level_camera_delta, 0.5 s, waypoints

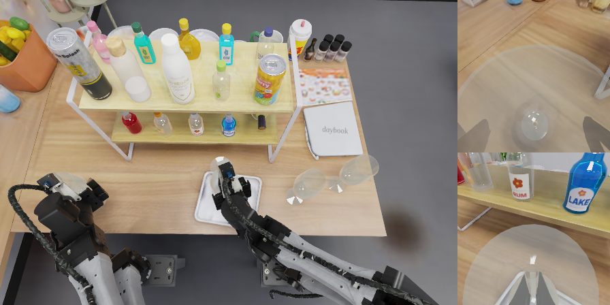R -8 665 211, -36 36 86, 92 0 38, 8. L -413 688 159, -53 57 63, 77 1 64, 93. Camera 828, 2 93 38, 100 -2 0

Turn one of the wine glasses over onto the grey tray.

R500505502500501501492 L496498506504501502501
